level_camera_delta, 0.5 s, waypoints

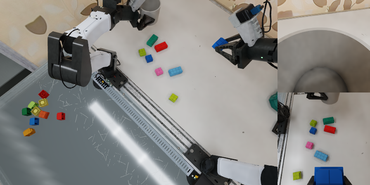R 260 412 276, -51 66 55, 73 0 68, 31. L 36 542 533, 83 41 38, 43 -4 -90, 88. Camera 714, -1 96 29, 100 1 0

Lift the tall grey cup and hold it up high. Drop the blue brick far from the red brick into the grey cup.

R500500500500500500469 L629490389503561498459
